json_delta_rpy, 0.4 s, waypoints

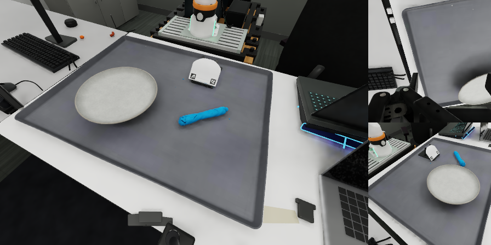R 285 -266 262, 40 7 -92, 10 99 12, 88. Camera 900 302 416, -51 -23 -83, -43 90 2

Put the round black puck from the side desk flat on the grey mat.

{"arm": {"position": {"x": -7.4, "y": -155.8, "z": -73.8}, "rotation": {"roll": 0.9, "pitch": -3.5, "yaw": -7.8}}}
